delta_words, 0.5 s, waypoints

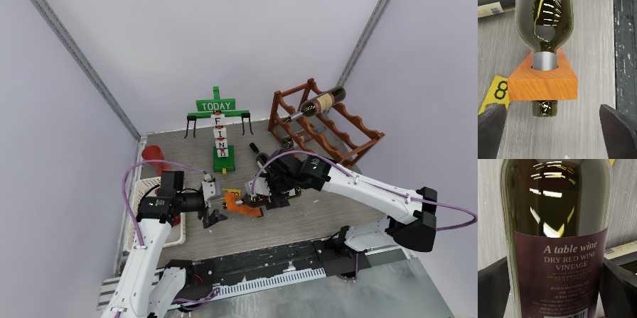R 112 650 256, -49 87 0, -26 -14 96, 74. L -58 606 205, 88 43 21, 23 0 -97, 84. Camera 824, 0 84 54, 100 1 0

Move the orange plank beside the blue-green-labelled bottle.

R right 0 cw 1 close 15 L left 4 down 8 away 8 tipnear 1 ccw 1 tipleft 2
